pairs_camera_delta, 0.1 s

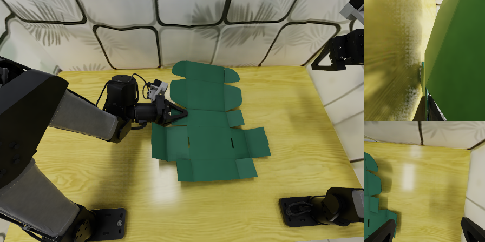R 371 -144 404, -9 4 99, 99 -14 10, 91. L 4 -23 507, 96 1 29, 27 -44 -86, 3. Camera 521, 3 -42 -91

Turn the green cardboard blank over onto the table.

R: position x=+0 y=+0 z=+0 grip=+1 | L: position x=+4 y=+12 z=+12 rotation rx=-0.1 ry=-0.5 rz=+0.8 grip=+15
